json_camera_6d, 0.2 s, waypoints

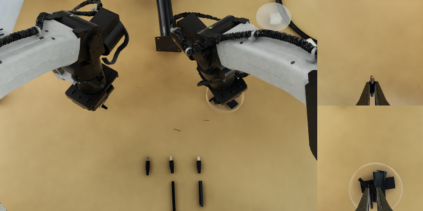R 161 -42 745, 33 21 92, 49 79 -36, 12. L -140 -8 732, -2 45 89, 53 -75 39, 8. Camera 711, -1 -40 -92
{"right": {"position": [0.161, -0.042, 0.745], "rotation": [0.807, -0.569, -0.161, 0.488, 0.795, -0.362], "gripper": 0.012}, "left": {"position": [-0.140, -0.008, 0.732], "rotation": [-0.846, -0.482, 0.228, 0.533, -0.751, 0.389], "gripper": 0.008}}

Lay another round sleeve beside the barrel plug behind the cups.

{"right": {"position": [0.161, -0.042, 0.755], "rotation": [0.797, -0.586, -0.147, 0.510, 0.783, -0.355], "gripper": 0.012}, "left": {"position": [-0.121, 0.015, 0.707], "rotation": [-0.685, -0.663, 0.302, 0.729, -0.628, 0.272], "gripper": 0.004}}
